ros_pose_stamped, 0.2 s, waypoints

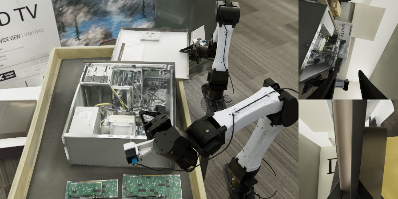R 117 -525 72, 96 -25 -15, -15 5 -99, 17. L 329 194 337, 54 -84 -11, 21 0 98, 51. Camera 348 843 1012, -3 -74 -68, -100 5 0
right_pose: {position: {x: 0.1167, y: -0.5247, z: 0.0722}, orientation: {x: -0.459, y: 0.606, z: -0.512, w: 0.401}}
right_gripper: {position: 0.0168}
left_pose: {position: {x: 0.3289, y: 0.1942, z: 0.3367}, orientation: {x: 0.695, y: 0.271, z: 0.130, w: 0.653}}
left_gripper: {position: 0.0513}

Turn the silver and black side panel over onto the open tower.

right_pose: {position: {x: 0.1131, y: -0.5420, z: 0.1227}, orientation: {x: -0.458, y: 0.610, z: -0.510, w: 0.398}}
right_gripper: {position: 0.0000}
left_pose: {position: {x: 0.3292, y: 0.1943, z: 0.3365}, orientation: {x: 0.698, y: 0.270, z: 0.132, w: 0.649}}
left_gripper: {position: 0.0524}
